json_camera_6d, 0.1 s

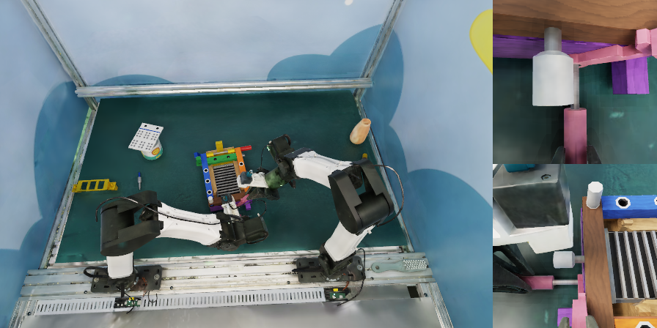R 11 101 957, -71 50 50, -21 -82 52, 10. L -21 198 971, 11 -3 99, 95 -30 -12, 14. Camera 946, 0 -54 -84
{"right": {"position": [0.011, 0.101, 0.957], "rotation": [-0.672, -0.265, -0.691, -0.213, -0.825, 0.524], "gripper": 0.010}, "left": {"position": [-0.021, 0.198, 0.971], "rotation": [-0.306, -0.952, 0.009, 0.945, -0.305, -0.116], "gripper": 0.014}}

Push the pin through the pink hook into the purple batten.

{"right": {"position": [0.011, 0.101, 0.957], "rotation": [-0.672, -0.265, -0.691, -0.213, -0.825, 0.524], "gripper": 0.000}, "left": {"position": [-0.024, 0.188, 0.978], "rotation": [-0.320, -0.947, 0.000, 0.942, -0.318, -0.109], "gripper": 0.000}}
